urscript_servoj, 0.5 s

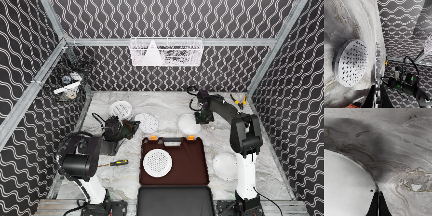R joints 16 126 103 -57 2 11, 448 -187 45, 15 1 -99, 8 -100 0, 3. L joints -4 100 33 46 35 -79, 407 182 101, 73 -62 -29, 23 -18 96, 11. Camera -123 48 879, 64 0 -77, 0 -100 0
servoj([0.2719, 2.2076, 1.7953, -1.0010, 0.0381, 0.1867]) # right
rq_move(247) # right
servoj([-0.0652, 1.7437, 0.5751, 0.8082, 0.6120, -1.3723]) # left
rq_move(227) # left

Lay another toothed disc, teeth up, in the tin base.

servoj([0.2725, 2.2398, 1.7720, -0.9510, 0.0327, 0.1856]) # right
rq_move(255) # right
rq_move(246) # left
